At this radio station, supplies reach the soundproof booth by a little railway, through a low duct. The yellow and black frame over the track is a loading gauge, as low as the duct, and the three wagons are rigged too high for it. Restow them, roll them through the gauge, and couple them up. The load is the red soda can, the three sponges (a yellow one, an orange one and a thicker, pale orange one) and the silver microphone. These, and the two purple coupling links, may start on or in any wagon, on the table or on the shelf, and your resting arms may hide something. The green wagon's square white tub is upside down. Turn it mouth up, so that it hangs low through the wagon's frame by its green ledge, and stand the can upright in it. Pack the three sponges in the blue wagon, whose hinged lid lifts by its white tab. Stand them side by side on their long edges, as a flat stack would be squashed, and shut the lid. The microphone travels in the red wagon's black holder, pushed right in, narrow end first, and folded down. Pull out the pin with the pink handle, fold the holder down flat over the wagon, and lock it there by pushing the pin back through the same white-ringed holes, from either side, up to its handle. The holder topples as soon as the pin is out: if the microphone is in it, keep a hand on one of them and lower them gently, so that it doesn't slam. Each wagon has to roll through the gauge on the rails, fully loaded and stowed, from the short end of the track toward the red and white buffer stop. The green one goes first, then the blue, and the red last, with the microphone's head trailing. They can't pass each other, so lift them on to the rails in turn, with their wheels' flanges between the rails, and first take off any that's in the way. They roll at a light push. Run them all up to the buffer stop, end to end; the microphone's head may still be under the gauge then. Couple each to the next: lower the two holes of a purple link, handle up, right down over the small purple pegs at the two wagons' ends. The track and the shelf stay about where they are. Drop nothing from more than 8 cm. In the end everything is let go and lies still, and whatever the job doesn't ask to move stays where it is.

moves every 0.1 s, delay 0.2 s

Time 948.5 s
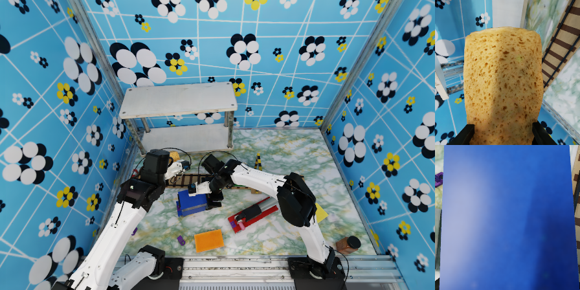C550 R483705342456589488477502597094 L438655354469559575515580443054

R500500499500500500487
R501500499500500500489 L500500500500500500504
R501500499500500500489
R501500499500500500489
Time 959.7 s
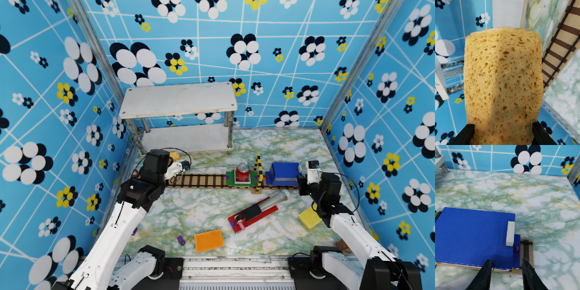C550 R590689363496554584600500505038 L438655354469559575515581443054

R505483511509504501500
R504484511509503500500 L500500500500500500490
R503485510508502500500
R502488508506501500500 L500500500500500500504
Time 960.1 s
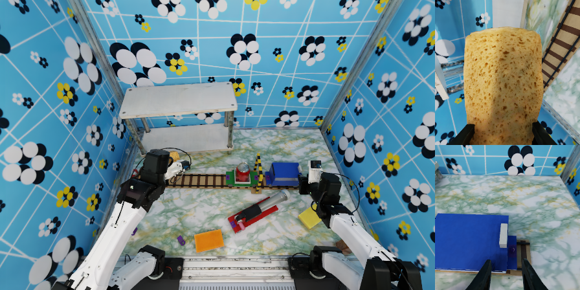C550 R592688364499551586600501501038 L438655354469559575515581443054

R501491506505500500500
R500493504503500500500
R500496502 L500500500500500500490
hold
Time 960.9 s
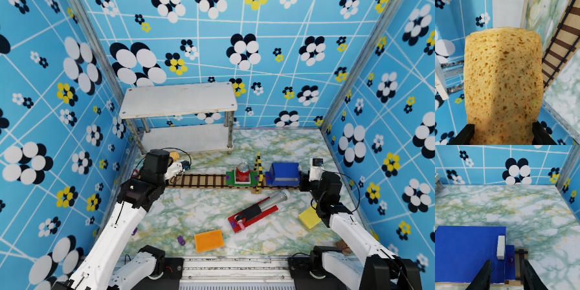C550 R592685366500547588600502499038 L438655354469559575515581443054

R493507524502501500500
R496505523502501499500 L500500500500500500504
R501498515
R501498508
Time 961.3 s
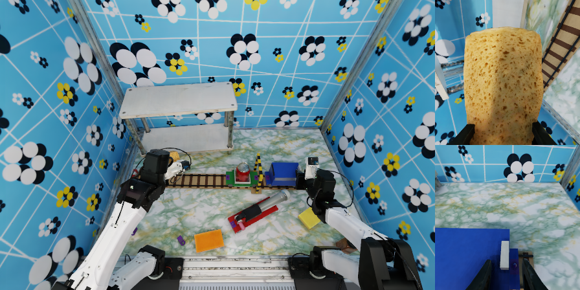C550 R591689372500547588600502499038 L438655354469559575515581443054

R500498503 L500500500500500500490
R500499502
R499499502 L500500500500500500504
R499499502
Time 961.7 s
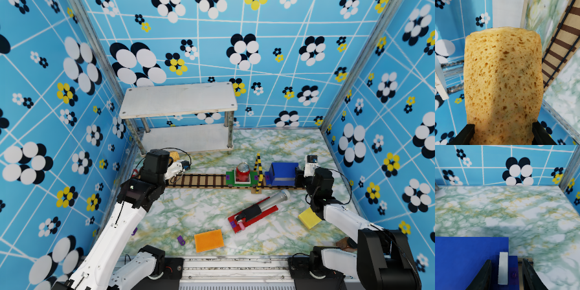C550 R591689373501546589600501499038 L438655354469559575515581443054

R499499502
R499499502 L500500500500500500490
hold
L500500500500500500504
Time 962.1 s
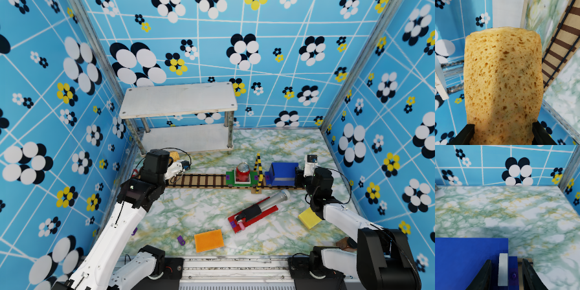C550 R591689374501546589600501498038 L438655354469559575515581443054

hold
hold
R500501499499500500470 L500500500500500500490
R500500500499500500469
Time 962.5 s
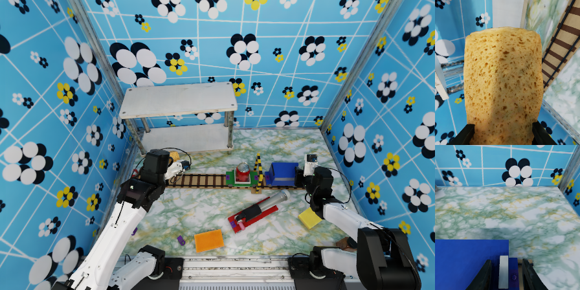C550 R591689374501546589600501498038 L438655354469559575515581443054

R500500500500500500486 L500500500500500500504
hold
hold
L500500500500500500490
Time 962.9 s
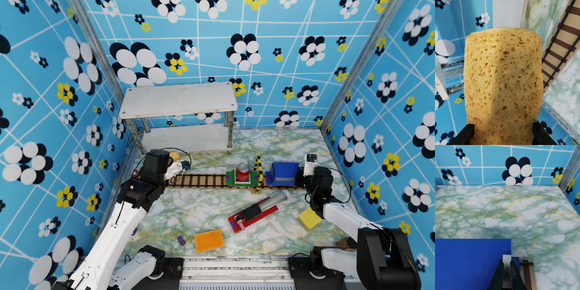C550 R591689374501547588600501498009 L438655354469559575515581443054

hold
L500500500500500500504
hold
hold
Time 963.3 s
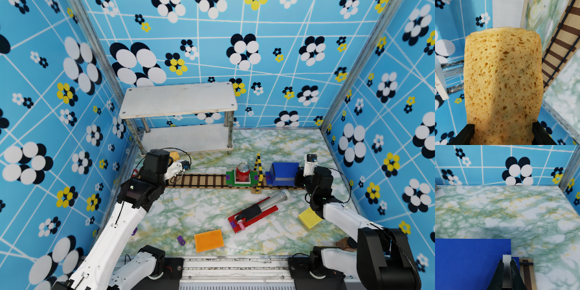C550 R591689374501547588600501498009 L438655354469559575515581443054

R505492497497502484500 L500500500500500500490
R511485494494505468500
R508473494494505459500 L500500500500500500504
R507469494495506456500
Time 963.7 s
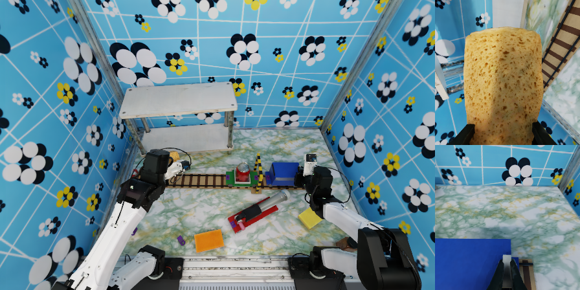C550 R590687374505546589600493498009 L438655354469559575515581443054

R503468495495506457500
R501467496496507457500 L500500500500500500490
R497467496497507458500
R494467497498507459500 L500500500500500500504
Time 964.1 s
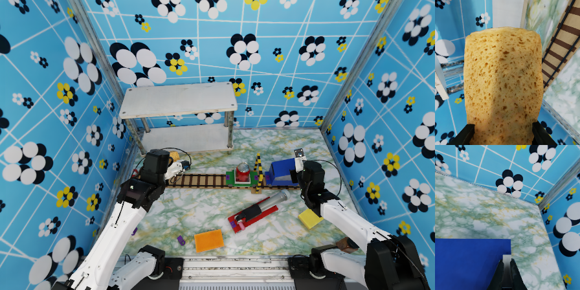C550 R584677374522541588589455499009 L438655354469559575515581443054

R489468498499507460500
R486468499499506460500
R483468500500506461500 L500500500500500500490
R481469501501506462500
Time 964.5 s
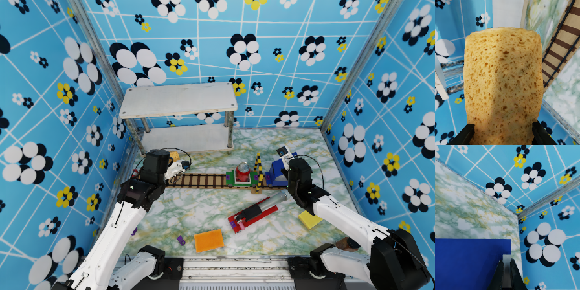C550 R576670374535530588565424500009 L438655354469559575515581443054

R478469501503506463500 L500500500500500500504
R476470500504506465500
R474476500503505468500
R473481500503504470500 L500500500500500500490
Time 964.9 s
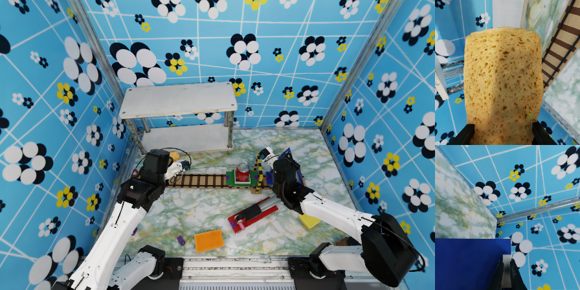C550 R567666374544515589531405501009 L438655354469559575515581443054

R477483499503504474500
R481484499503504477500 L500500500500500500504
R482494499502502481500
R482503500500501483500
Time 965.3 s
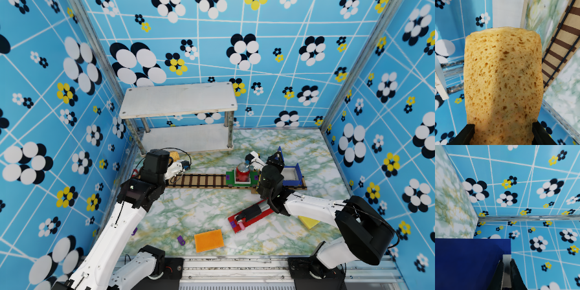C550 R557667375547501588500400502009 L438655354469559575515581443054

R488502500500500489500 L500500500500500500490
R495500500500501493500
R499500501499500496500 L500500500500500500504
hold
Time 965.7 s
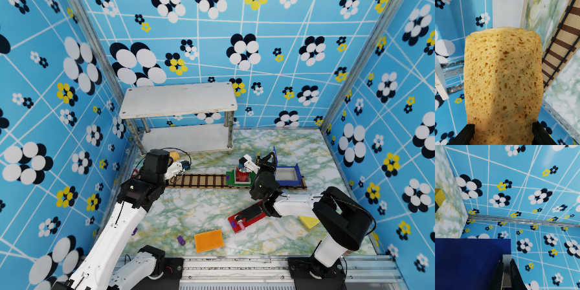C550 R553668375547495588487401501009 L438655354469559575515581443054

R499500500499500498525
R500500500499500498525 L500500500500500500490
R500500501500500499515
L500500500500500500504
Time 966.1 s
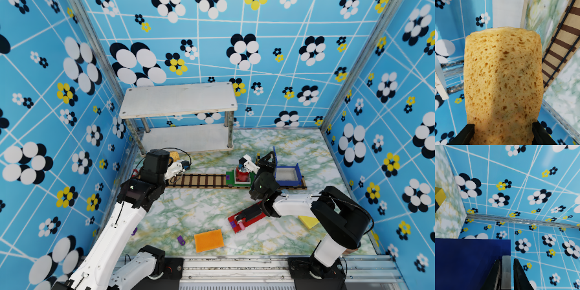C550 R553668375547494588485401501032 L438655354469559575515581443054

hold
hold
R499502501 L500500500500500500490
R499502501
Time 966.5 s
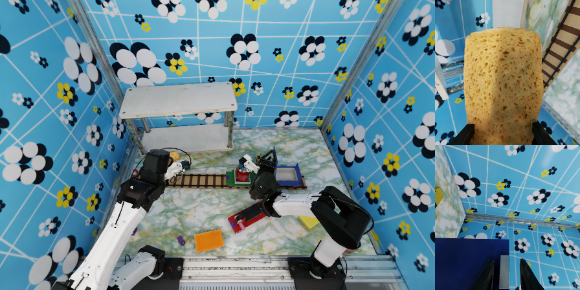C550 R553667375548494588485401501033 L438655354469559575515581443054

L500500500500500500504
hold
hold
L500500500500500500490
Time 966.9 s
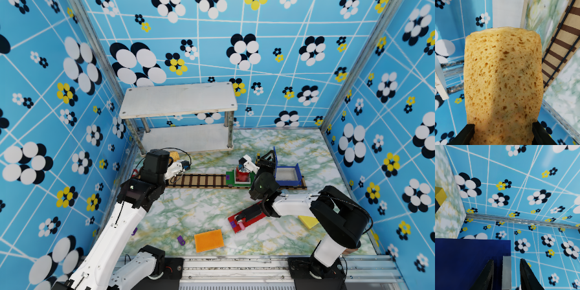C550 R553668375547494588485401501033 L438655354469559575515581443054

R491502490498501497500 L512507492495510504490
R483504480495501494500 L525514484491520507504
R476490482496499496500 L533519478488527509500
R477474489499497498500 L535523474486529510500
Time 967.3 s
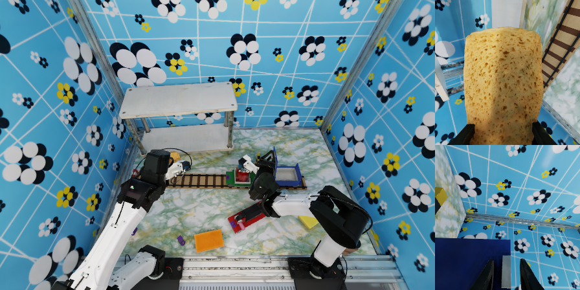C550 R551668373547494588483402502033 L441655353473560575510579440054

R476474495498489499500 L539530470484533512490
R472480495497480498500 L545536467483537514490
R470502484489468499500 L549538464482540514504
R466524474482458499500 L551537463482541514500
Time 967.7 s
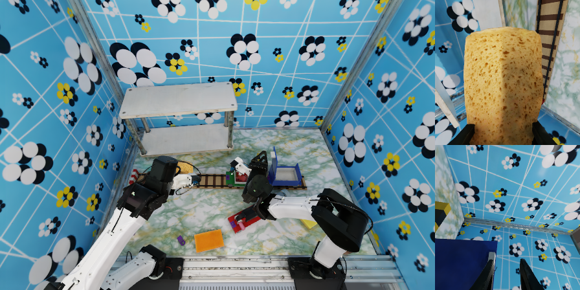C550 R542662370539494592482402501033 L455658347492566575483573434054

R470537465474455502506 L549536464483540514500
R471543462468456506506 L548535465483539514490
R472540461462461510506 L541531469485534513490
R474539460457464512500 L536527472487531512504
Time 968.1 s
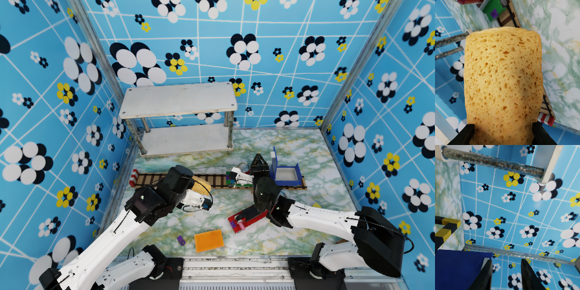C550 R534661361498508600484402508038 L472665339512576564449560439054

R476533460454470514500 L531521477489526509500
R480524461452475517500 L528514479491523507500
R481520460450480517500 L518510485494516505490
R483518460449483517500 L509508490495510504490
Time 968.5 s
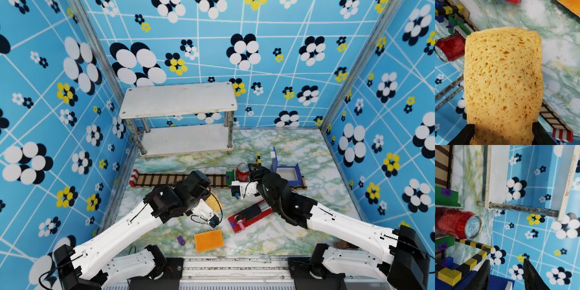C550 R527666351464541584490409541041 L484672333519584551428547449054

R483516461447487516506 L501506493497506503504
R484519462445489514506 L499505494497504502500
R485518462444492513505 L499505495497504502500
R486514461444494512500 L499505495497504502490
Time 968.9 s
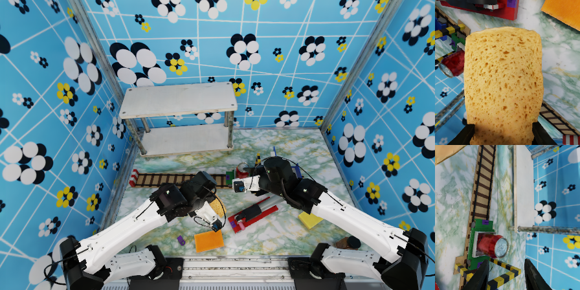C550 R522664345445565553496434575046 L486673332521585548425545452054

R486510462444497512500 L499504496498503502490
R486506463444498511500 L499504497498502502504
R486505464444500511500 L499503498
R487503465443502510500 L499502499
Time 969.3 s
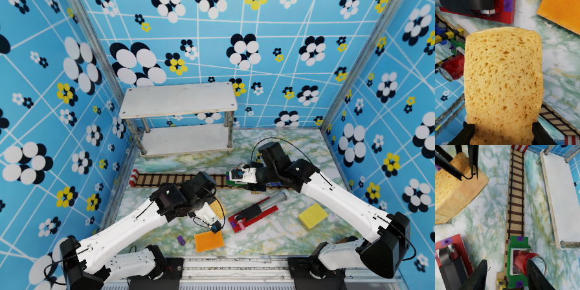C550 R517665341436575516499477597048 L486674331521586546423543454054

R487502467443503509505 L499501500500500500490
R487500470444504508505
R488499472446504508505 L500500500501500500504
R488497473447504507500
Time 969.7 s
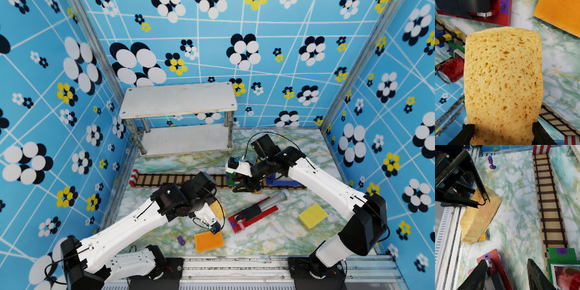C550 R512666338429568483502526597052 L486674331521587545422542454054

R491500475453504505500
R493503479458504503500 L500500501500499500490
R498501482470502502500
R502499485479501501500 L500500501500499499504
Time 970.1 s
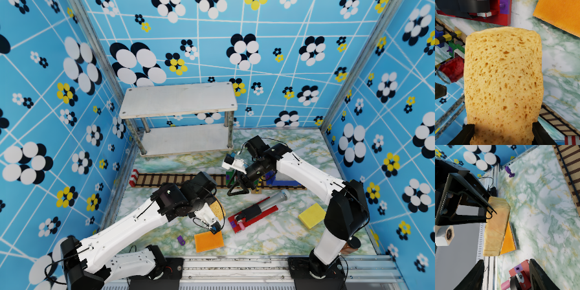C550 R507669336425554461504562578054 L486674331521587545422542454054

R504498487485500500500
R505498488488500499500
R505499489489500499500 L500500500500499500490
R505500490490500499500
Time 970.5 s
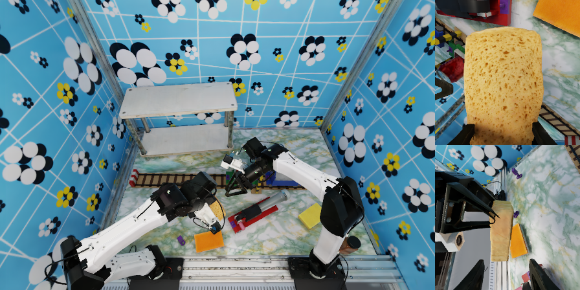C550 R506669335424549457504570572054 L486674331521587545422542454054

R504500491491500499500 L500500500500499500504
R503501493494500499500
R502503495496500499500
R502503497 L500500500500500500490
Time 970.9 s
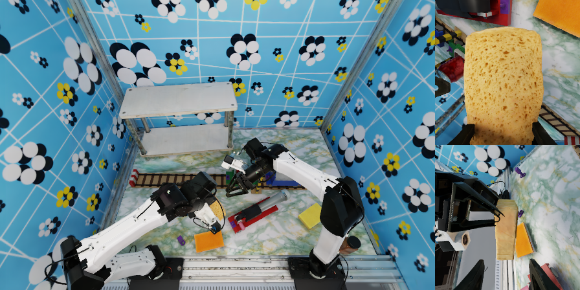C550 R507668334424546454504574567054 L486674331521587545422542453054

R501502499
L500500500500500500504
hold
hold
